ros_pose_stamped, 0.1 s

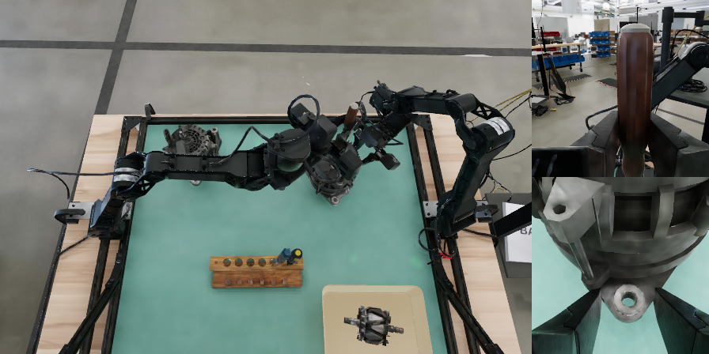R 199 -230 64, -40 62 -67, 84 54 0, 34. L 133 -149 368, 64 -77 -1, -77 -64 0, 18. Camera -296 17 1026, 42 1 -91, 0 -100 -1
right_pose: {position: {x: 0.1988, y: -0.2298, z: 0.0644}, orientation: {x: -0.441, y: -0.801, z: -0.194, w: 0.355}}
right_gripper: {position: 0.0344}
left_pose: {position: {x: 0.1325, y: -0.1493, z: 0.3681}, orientation: {x: 0.643, y: -0.302, z: 0.637, w: 0.299}}
left_gripper: {position: 0.0180}

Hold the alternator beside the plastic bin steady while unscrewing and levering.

right_pose: {position: {x: 0.1988, y: -0.2297, z: 0.0644}, orientation: {x: -0.441, y: -0.801, z: -0.194, w: 0.355}}
right_gripper: {position: 0.0000}
left_pose: {position: {x: 0.1320, y: -0.1494, z: 0.3678}, orientation: {x: 0.609, y: -0.360, z: 0.610, w: 0.355}}
left_gripper: {position: 0.0000}
